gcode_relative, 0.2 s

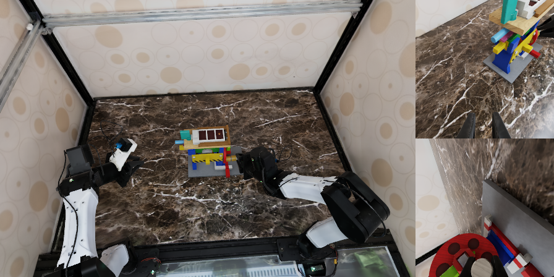R 337 -109 74, 74 36 -57, -60 -3 -80, 15. L 278 253 201, 57 -63 -53, -74 -67 0, 19. Camera -113 46 927, 54 -4 -84, -7 -100 0

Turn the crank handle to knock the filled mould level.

T1 G91 G1 X-0.7 Y1.3 Z-4.7 A0.0 B0.8 C0.6 S13.1
